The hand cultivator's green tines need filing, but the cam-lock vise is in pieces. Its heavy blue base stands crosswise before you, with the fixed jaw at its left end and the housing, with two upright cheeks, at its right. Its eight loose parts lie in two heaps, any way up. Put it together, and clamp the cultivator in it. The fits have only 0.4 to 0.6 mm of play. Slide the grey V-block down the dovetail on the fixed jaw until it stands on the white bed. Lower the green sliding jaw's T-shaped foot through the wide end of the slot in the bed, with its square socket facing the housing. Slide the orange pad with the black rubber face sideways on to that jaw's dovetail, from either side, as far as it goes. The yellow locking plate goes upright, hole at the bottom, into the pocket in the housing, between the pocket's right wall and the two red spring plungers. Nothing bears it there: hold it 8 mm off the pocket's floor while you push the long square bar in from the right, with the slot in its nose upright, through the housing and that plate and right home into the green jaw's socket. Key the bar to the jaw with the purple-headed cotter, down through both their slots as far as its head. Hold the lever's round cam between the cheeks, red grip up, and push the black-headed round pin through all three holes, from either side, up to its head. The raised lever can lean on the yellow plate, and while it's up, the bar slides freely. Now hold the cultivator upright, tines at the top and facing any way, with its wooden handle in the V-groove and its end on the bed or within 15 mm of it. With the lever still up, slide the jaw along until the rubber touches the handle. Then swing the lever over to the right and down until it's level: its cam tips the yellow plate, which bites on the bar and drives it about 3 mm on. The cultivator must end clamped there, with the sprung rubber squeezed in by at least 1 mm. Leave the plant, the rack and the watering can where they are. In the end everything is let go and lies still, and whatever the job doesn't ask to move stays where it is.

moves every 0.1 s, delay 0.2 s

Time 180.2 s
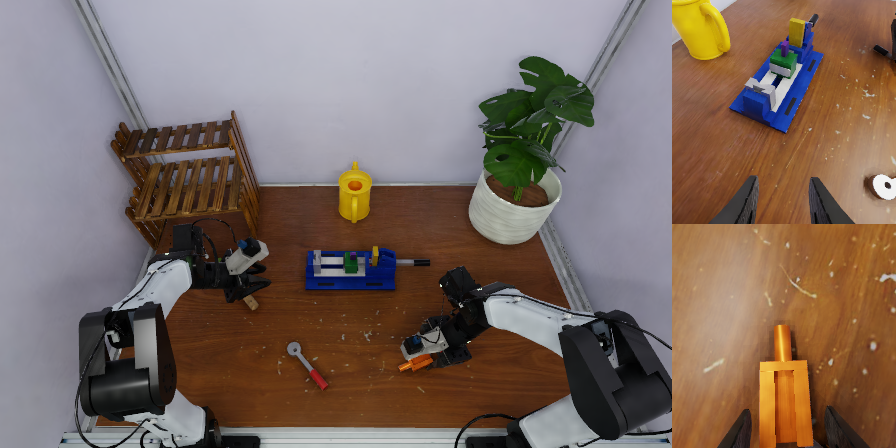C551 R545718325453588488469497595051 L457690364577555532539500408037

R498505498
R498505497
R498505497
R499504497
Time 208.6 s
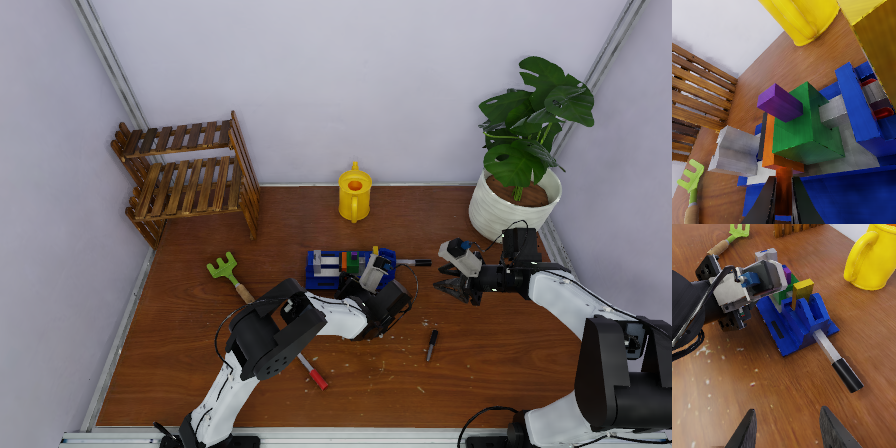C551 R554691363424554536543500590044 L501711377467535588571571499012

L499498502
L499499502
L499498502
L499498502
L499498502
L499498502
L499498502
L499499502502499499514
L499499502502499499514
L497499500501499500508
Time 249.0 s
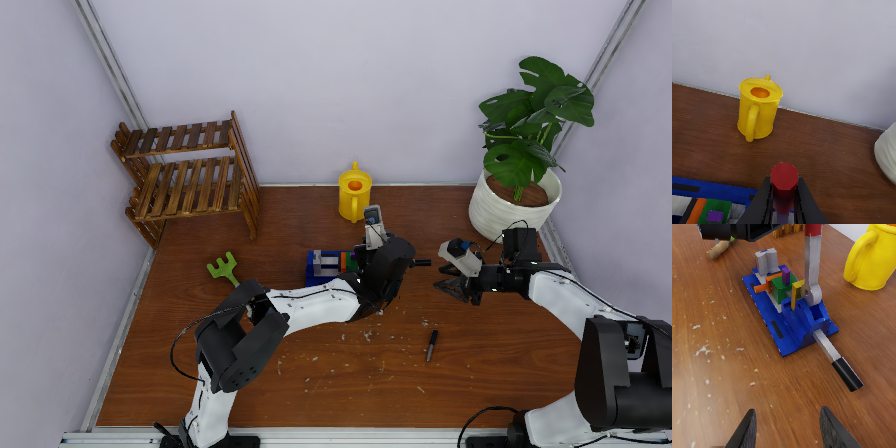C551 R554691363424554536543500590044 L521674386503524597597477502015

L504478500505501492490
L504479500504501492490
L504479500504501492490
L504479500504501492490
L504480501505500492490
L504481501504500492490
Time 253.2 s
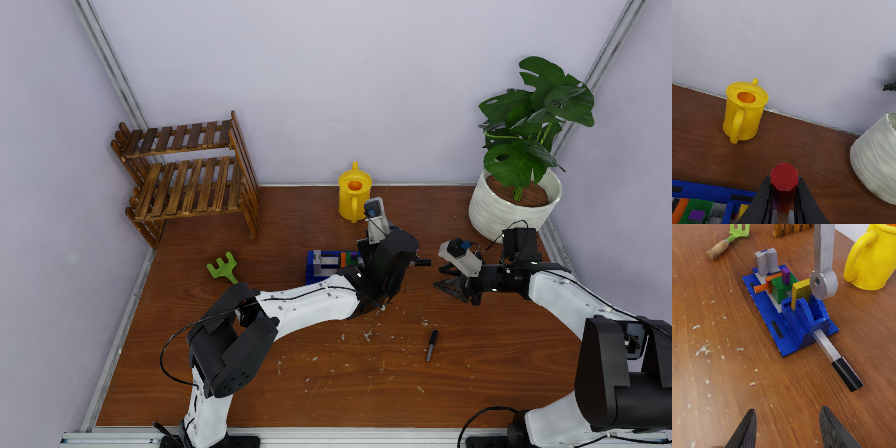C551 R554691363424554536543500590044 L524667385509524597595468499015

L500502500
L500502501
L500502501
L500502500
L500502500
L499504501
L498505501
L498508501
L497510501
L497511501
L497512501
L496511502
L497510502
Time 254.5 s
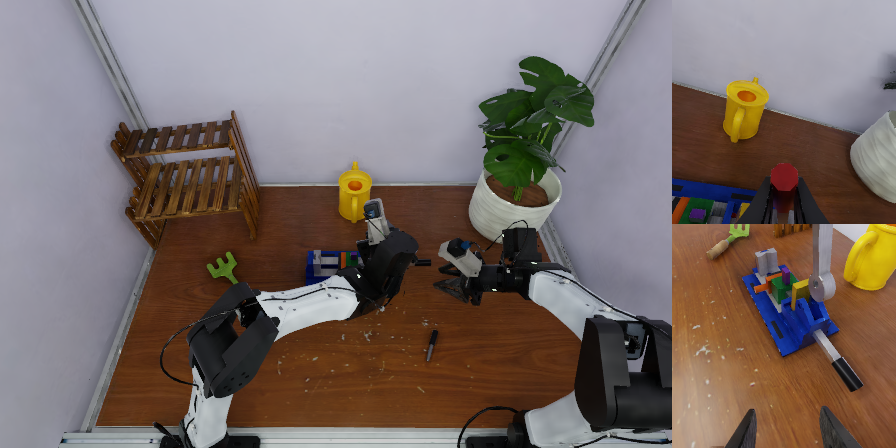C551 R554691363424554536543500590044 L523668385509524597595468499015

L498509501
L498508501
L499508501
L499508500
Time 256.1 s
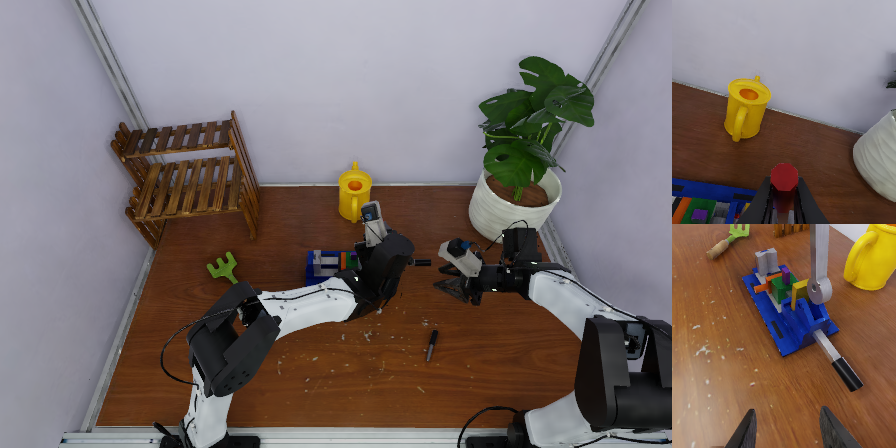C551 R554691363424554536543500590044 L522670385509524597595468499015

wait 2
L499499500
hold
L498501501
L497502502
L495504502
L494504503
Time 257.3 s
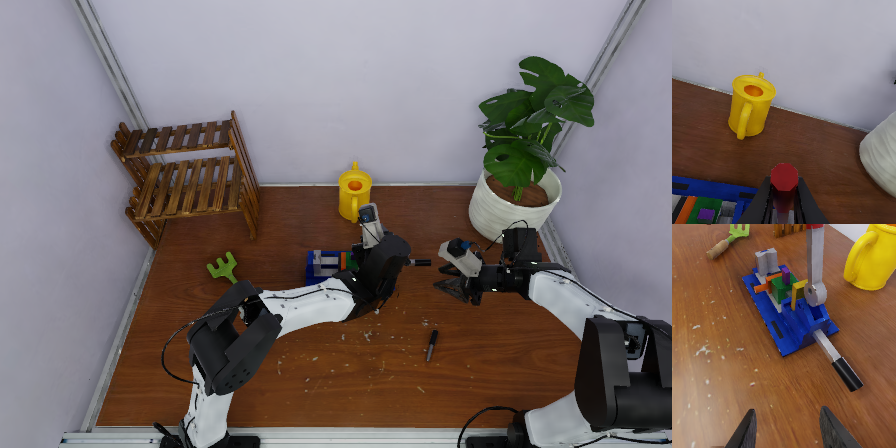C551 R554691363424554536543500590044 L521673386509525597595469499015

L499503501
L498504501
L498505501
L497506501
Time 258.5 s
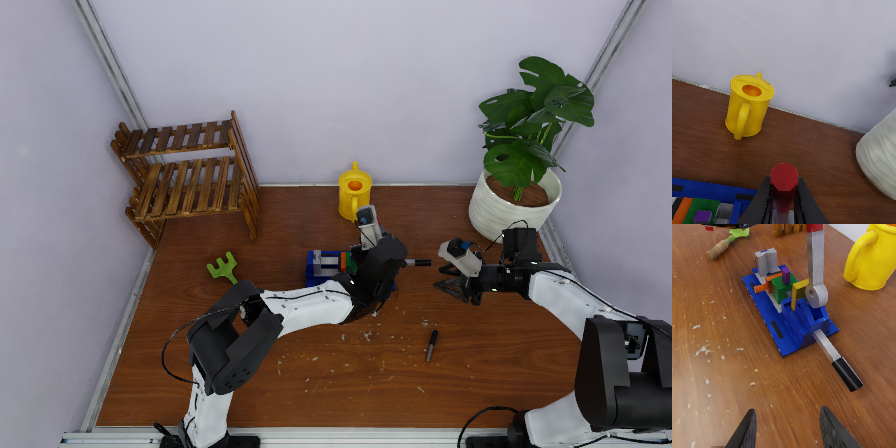C551 R554691363424554536543500590044 L521673386510523597594467498015

L497506501
L496506501
L497506501
L497506501
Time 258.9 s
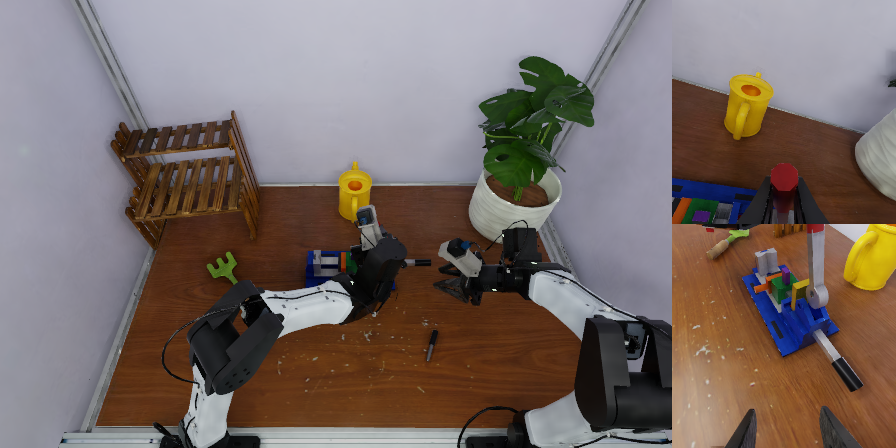C551 R554691363424554536543500590044 L521674386511522597594466498015

L497505501499499503490
L497505501
L497505501
L497505501
L497505501
L497505501
L497505501
L497505501
L497505501
L497505501
L498502501
L498500501
L500495500
L501489500
L504484499
L505480497498498501490
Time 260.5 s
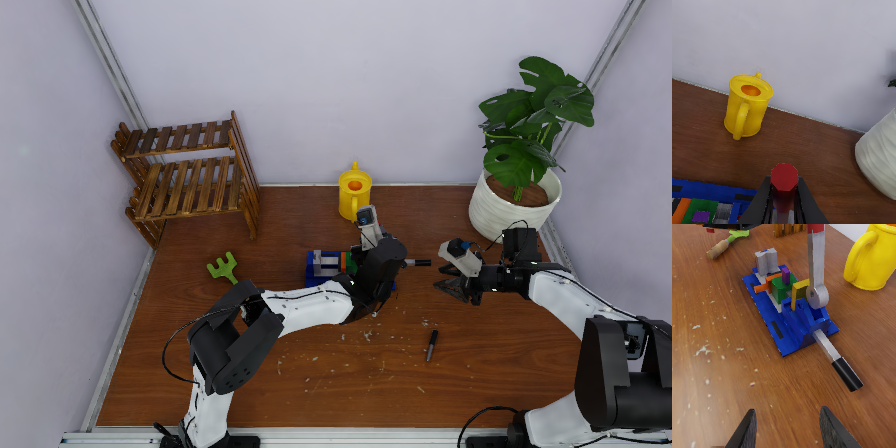C551 R554691363424554536543500590044 L521674386511523597594467497015

L505478496
L506477495
L508475495502500495490
L512472494503502493490
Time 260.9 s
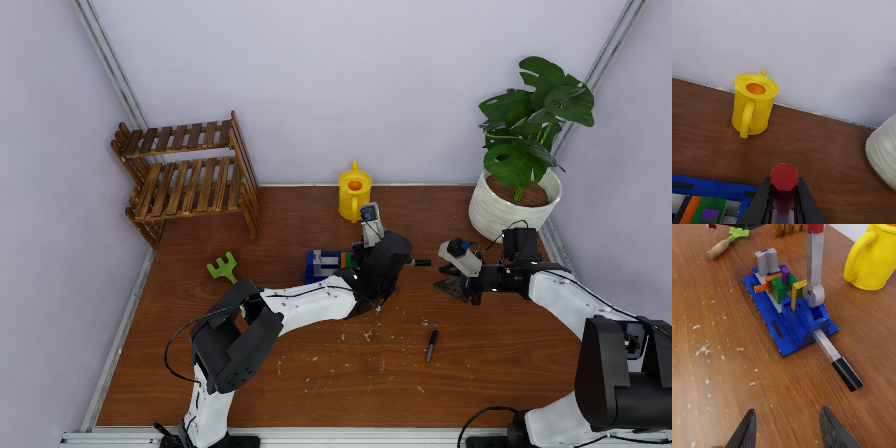C551 R554691363424554536543500590044 L520674387506527596596473501015

L511472494504502492490
L512472494504502492490
L511472494504502492490
L512472494504502492490
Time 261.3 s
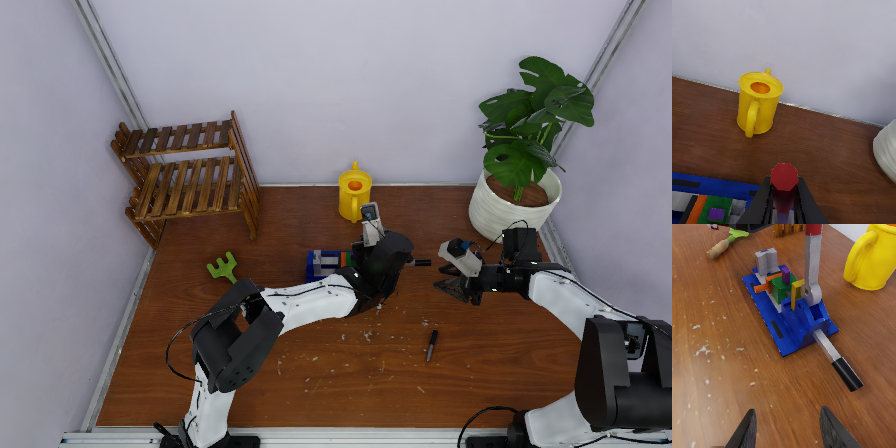C551 R554691363424554536543500590044 L520675387505529596597475502015

L509473496504501492490
L508474496504501492490
L508474496504501492490
L508475496505501492490
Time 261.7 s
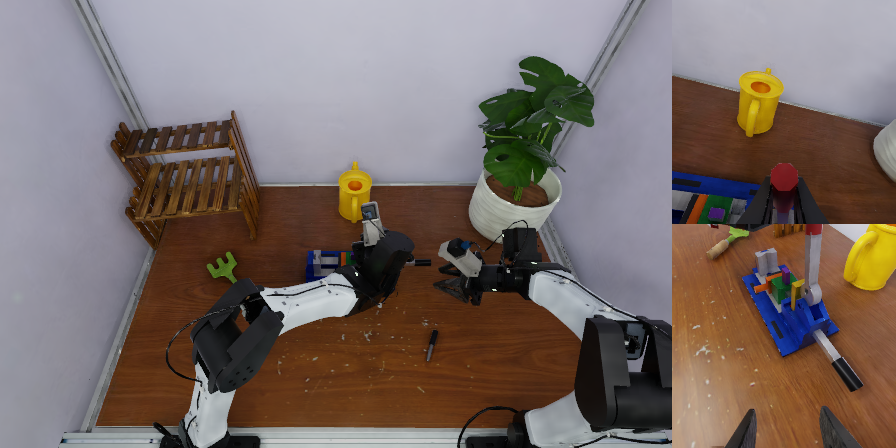C551 R554691363424554536543500590044 L520675387505529595597476503015

L507475497505501492490
L507476497505501492490
L506476497505501492490
L506477498505501493490
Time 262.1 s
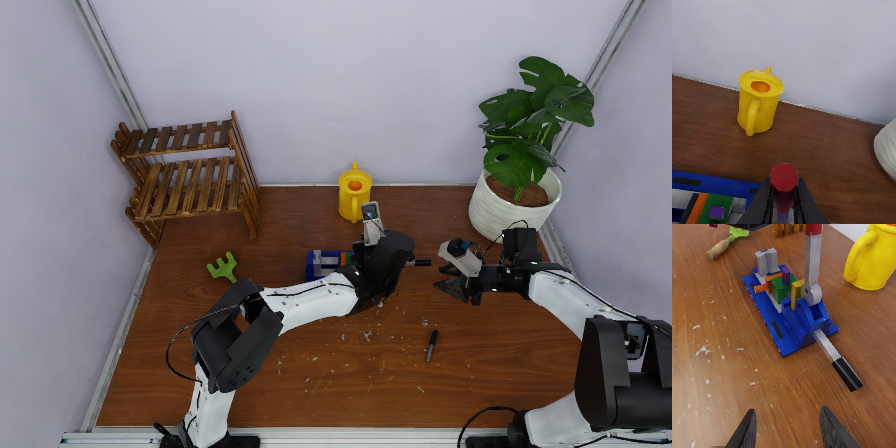C551 R554691363424554536543500590044 L520674387505530595597476503015

L506477498505501493490
L505478498505501493490
L505478499504501492490
L505478499504501492490
L504479500504501492490
L504480500504501493490
L504480500504501493490
L504480500504501493490
L504481500504500493490
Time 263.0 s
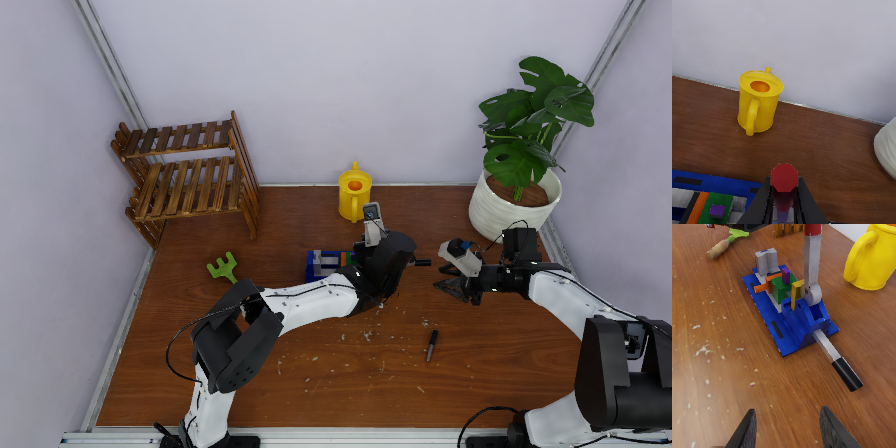C551 R554691363424554536543500590044 L520674386505530595597477503015

L501496502
L489555512491497516490
L489605519482496530490
L493612516480498533490
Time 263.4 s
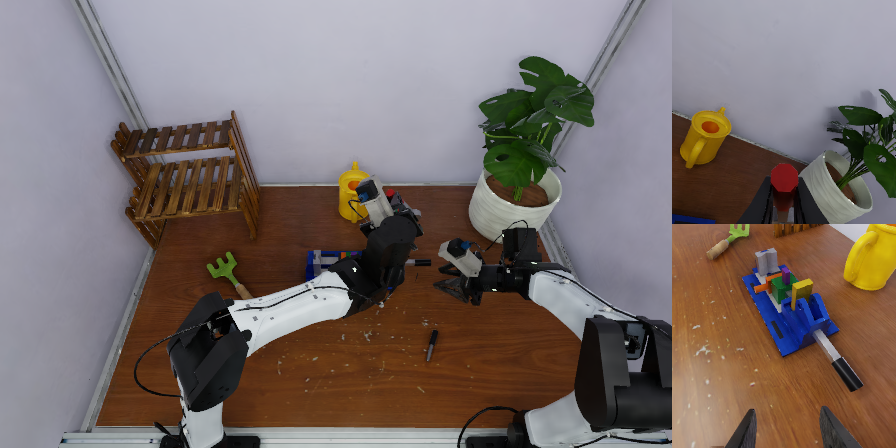C551 R554691363424554536543500590044 L525640381515505599583445490015

L498593507482500528490
L501564500486501521490
L502539498491501514490
L501524498494501509490
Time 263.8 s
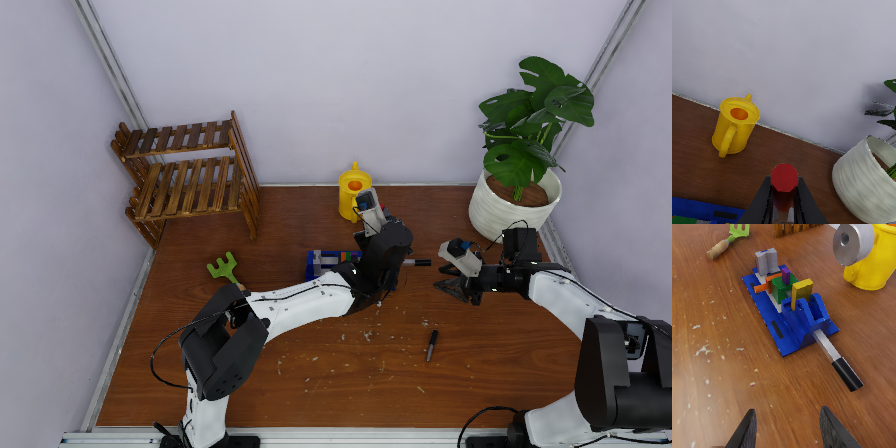C551 R554691363424554536543500590044 L522660386509517598591459499015

L500515499496501506490
L500510499497500503490
L500506500
L500503500
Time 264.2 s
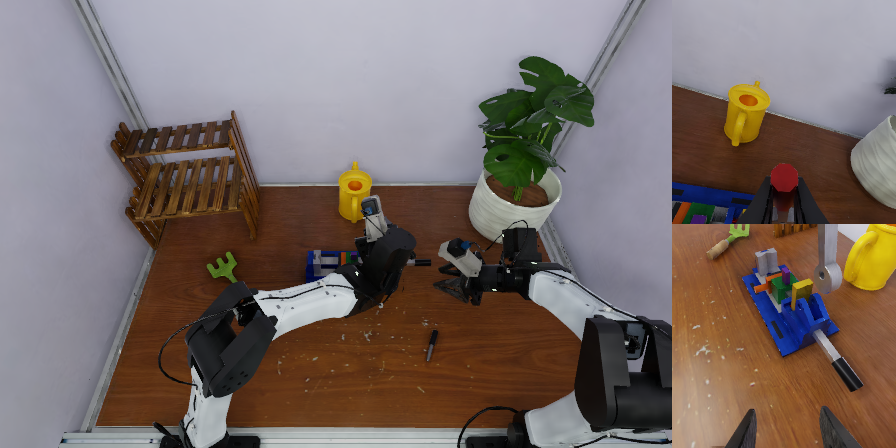C551 R554691363424554536543500590044 L522667386508524597595468500015

hold
L501497500
L501497501
L500497501
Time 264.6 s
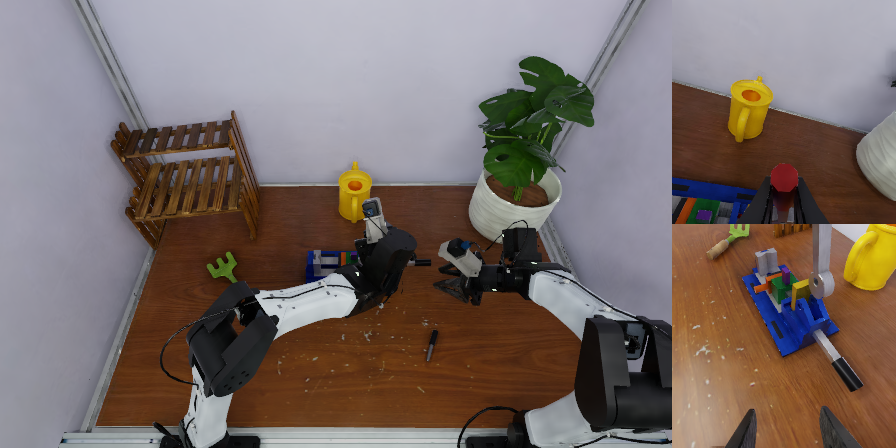C551 R554691363424554536543500590044 L522669386508526596595470500015

L500497501
L500498500
L500499500
L500502500
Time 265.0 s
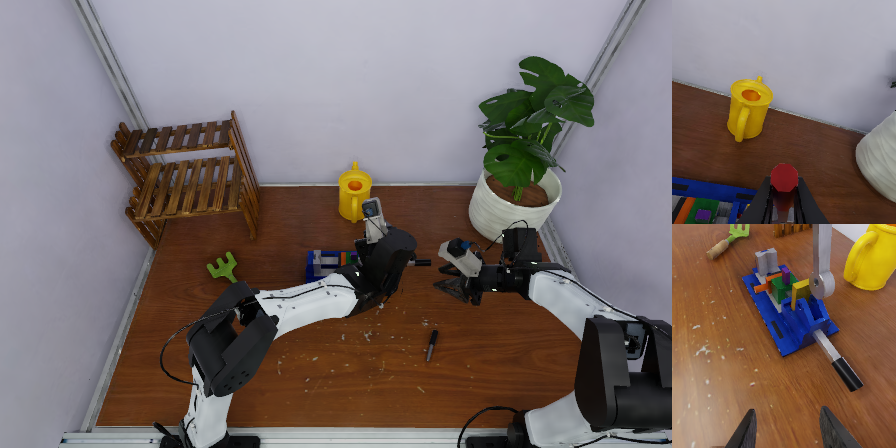C551 R554691363424554536543500590044 L522669386508526596595469501015

L499505499
L499506499
L498507499
L498506499
L498505499
L499504500
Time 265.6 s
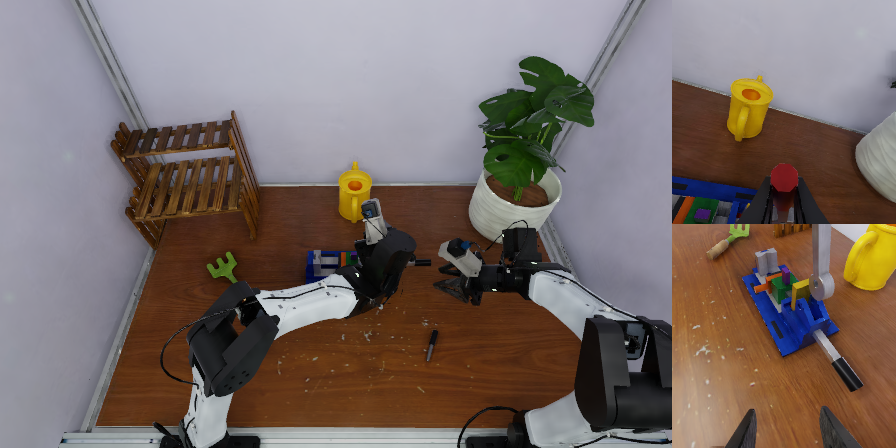C551 R554691363424554536543500590044 L522669386508525596595469501015

L499504500
L499504500
L499503499
L499503499
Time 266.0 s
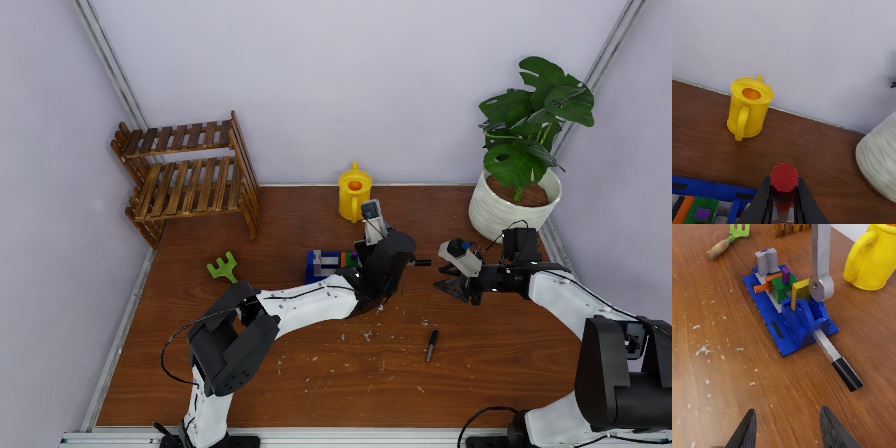C551 R554691363424554536543500590044 L522670386508525596595469501015

L499502500
hold
hold
hold
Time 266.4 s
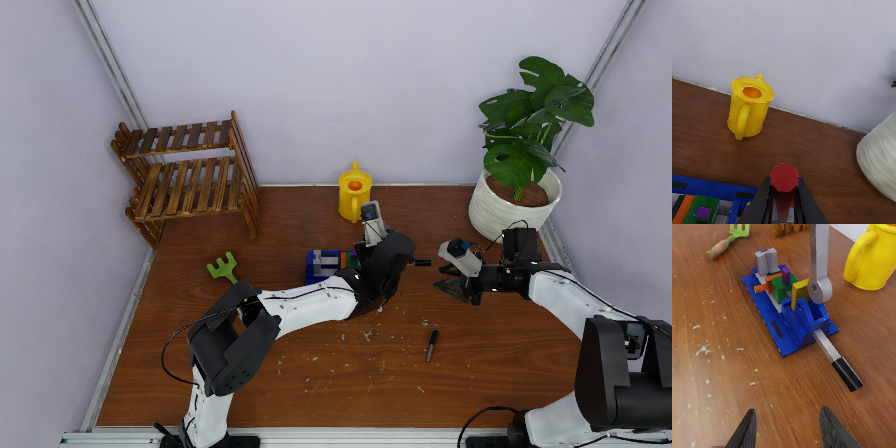C551 R554691363424554536543500590044 L522670385508525597595468501015

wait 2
L498501500
L498501500
L498503500
L497503500
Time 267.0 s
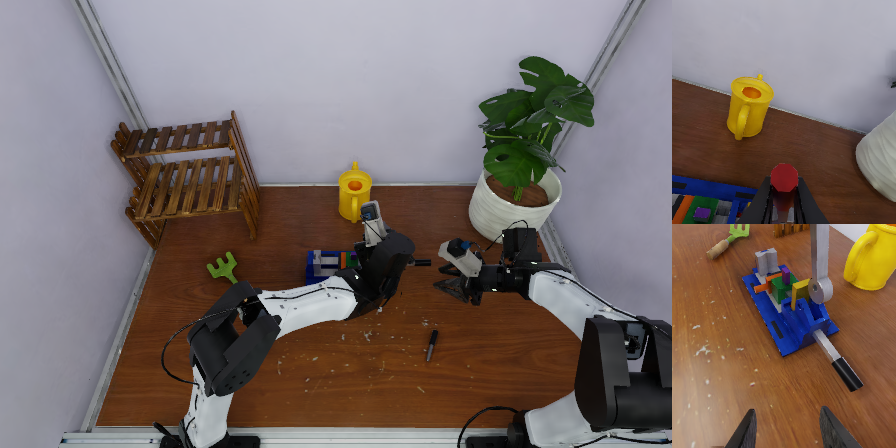C551 R554691363424554536543500590044 L522671385508525597595468501015

L497504500
L497504500
L498502501
L499502501
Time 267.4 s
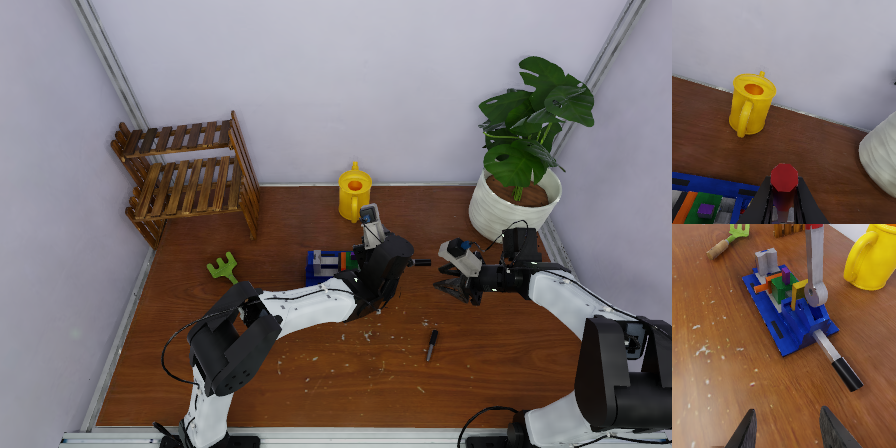C551 R554691363424554536543500590044 L521673385508525596595469501015

L499503501
L498504501
L498506501
L498507501
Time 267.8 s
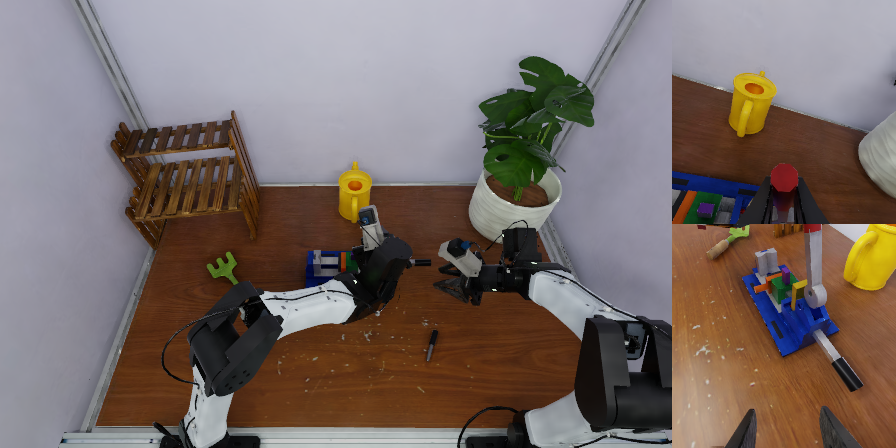C551 R554691363424554536543500590044 L521673385508524597595468500015

L498507501
L498508501
L499507501
L500505501
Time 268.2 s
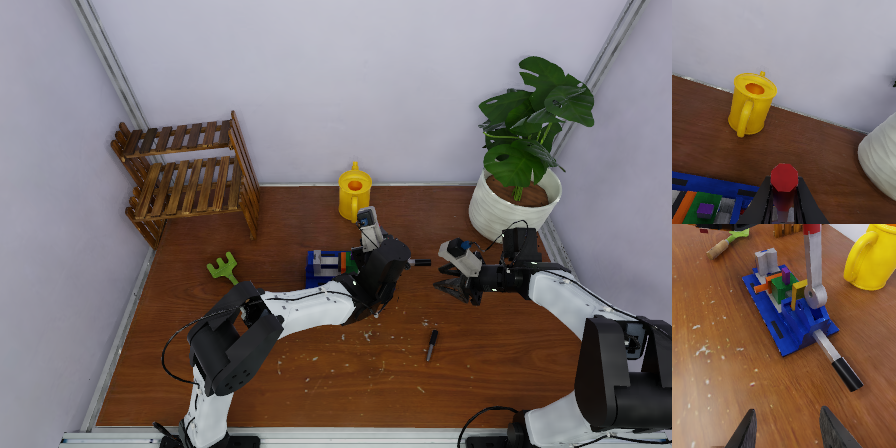C551 R554691363424554536543500590044 L521674385508524597594467500015

L500505501
L500505501
L500505501
L500504501
L500504501
L500504501
L499504501
L499504500
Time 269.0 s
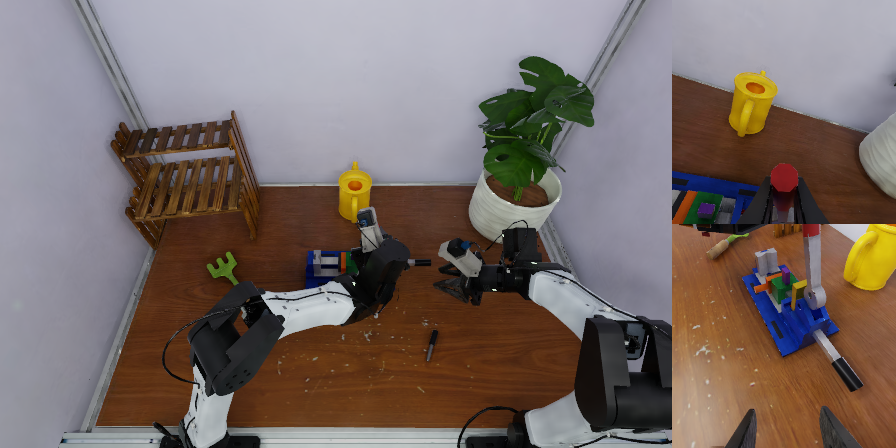C551 R554691363424554536543500590044 L521674385508524597594467500015

L499503500
L499503500
L499503500
L499502500
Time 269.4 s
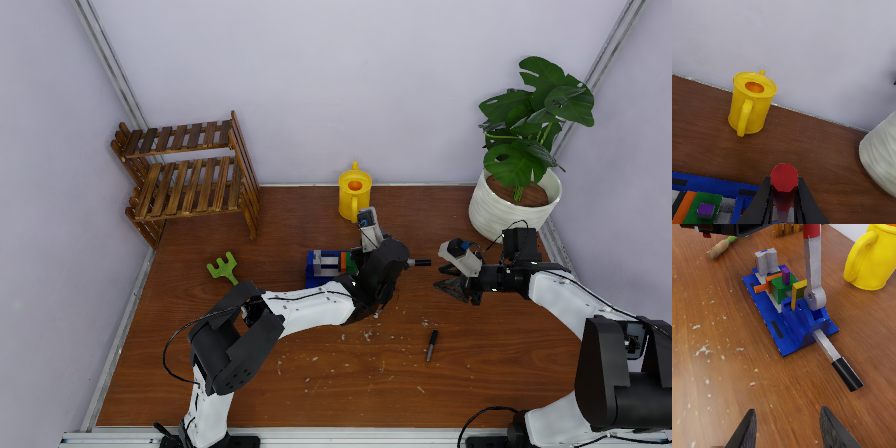C551 R554691363424554536543500590044 L521675385509524597595467500015

L499502500
L499502500
L499502500
L499502500
L499502500
hold
L499502500
L499502500
hold
L499502500499500501509
L499503500
L498504500
L497506501
L497507501
L497509501498500501500
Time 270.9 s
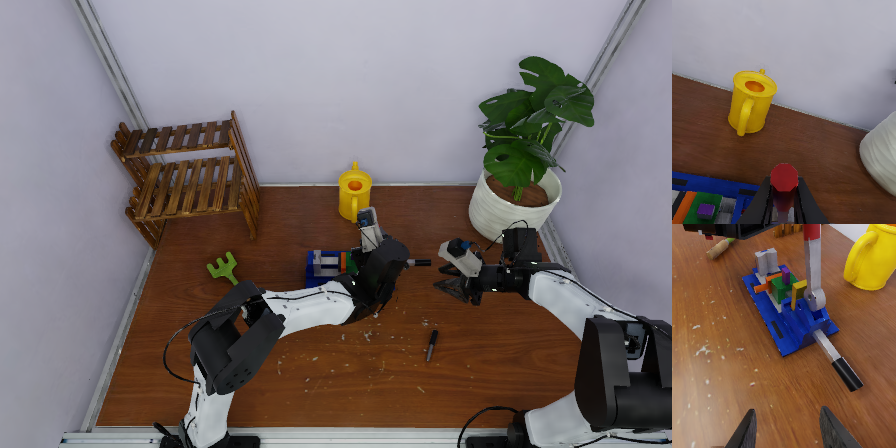C551 R554691363424554536543500590044 L521675385509524597595468500016

L498507500
L501499499500502497500
L500495499501502497500
L500496500501501497500
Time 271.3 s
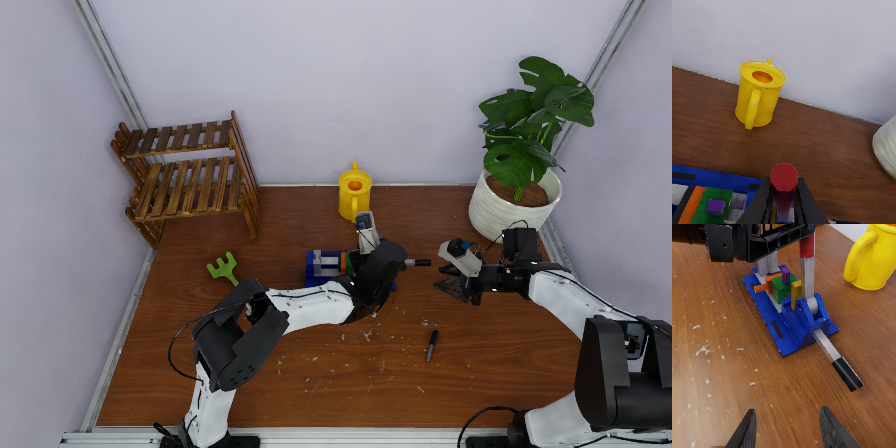C551 R554691363424554536543500590044 L519681386508528596596471501016

L500497500501502497500
L499499500500502497500
hold
L500500499
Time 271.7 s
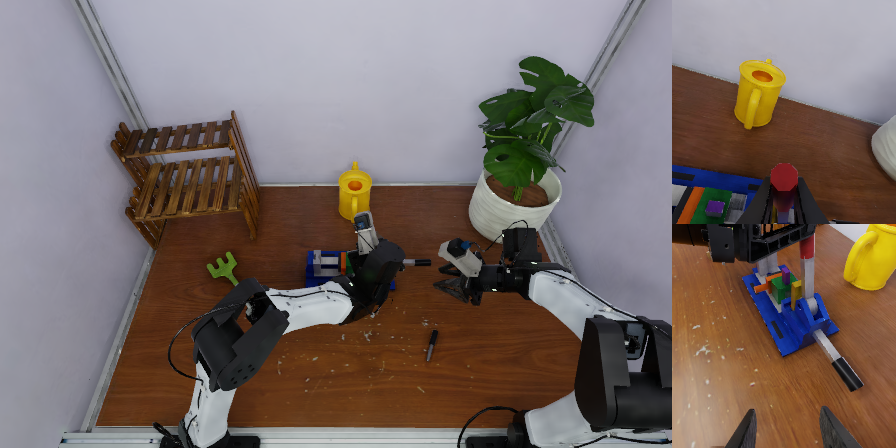C551 R554691363424554536543500590044 L519681387508528596595469501016

hold
hold
hold
hold
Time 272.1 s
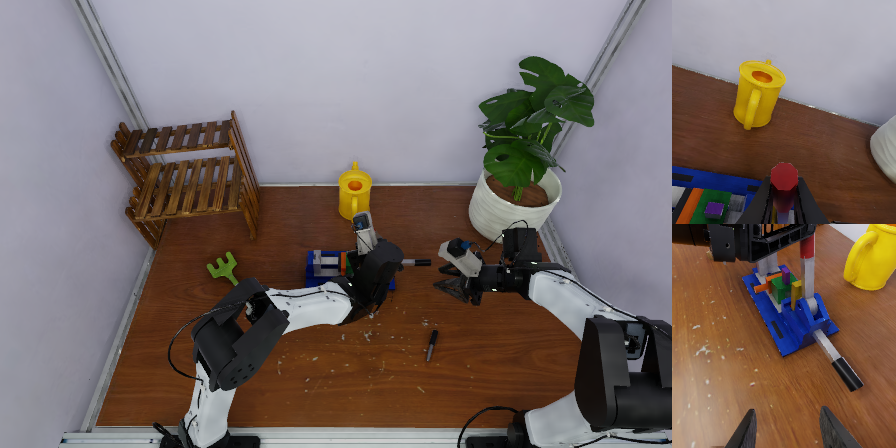C551 R554691363424554536543500590044 L518681387508527596595469501016

R500501499499501499500
R500502498497503499500 L501499499
R500504496493507497500 L502498499
R501506494489511496500 L502498499
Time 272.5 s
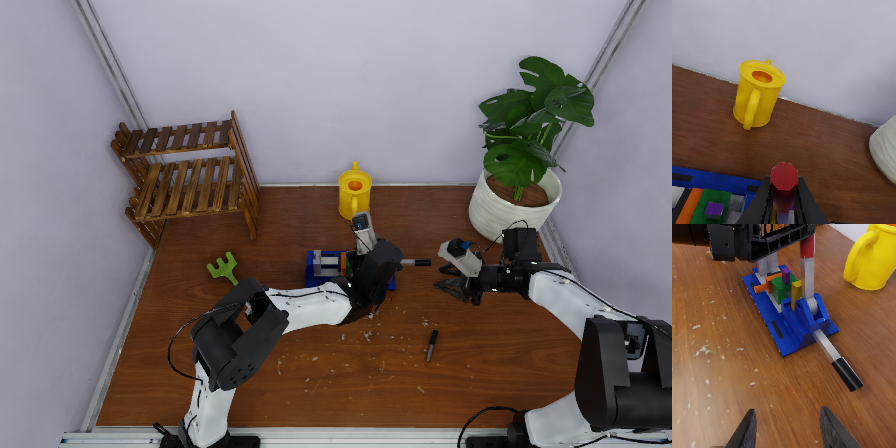C551 R554691363424554536543500590044 L518681387509527596595468500016

R500507491486514495500 L502498499
R501510489483517494500 L502498499
R503512489481519493500 L502498499
R504514488479521492500 L502498499
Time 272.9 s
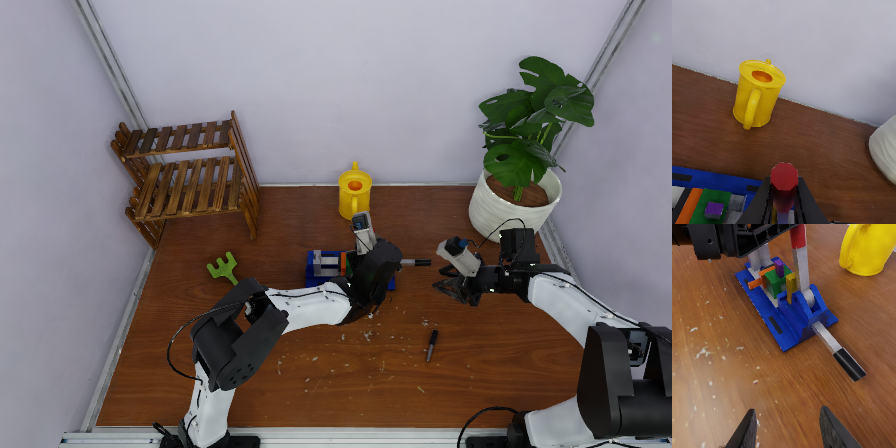C551 R554692362429559538551506586044 L518681387509527596595467500016

R505515488479522492488 L502498499
R505514488479522492489 L502498499
R506512489480522492494 L502498499
R506511489480522492500 L502498499
